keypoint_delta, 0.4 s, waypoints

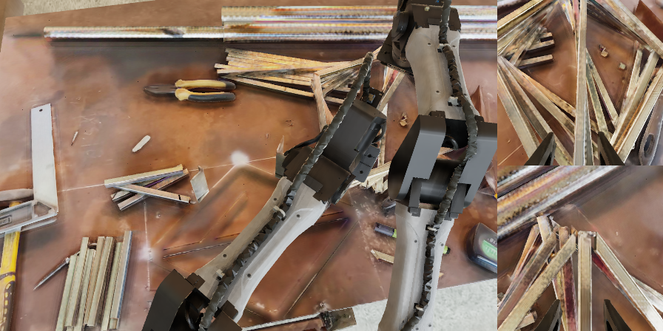R 339 617 576, 35 83 44, 83 -5 -56, 41. L 197 608 369, 42 66 62, 85 -5 -53, 41. Camera 702, 0 88 47, 100 0 0

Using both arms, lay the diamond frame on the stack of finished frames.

R501498505489495509498499506 L501503501499504499492499506
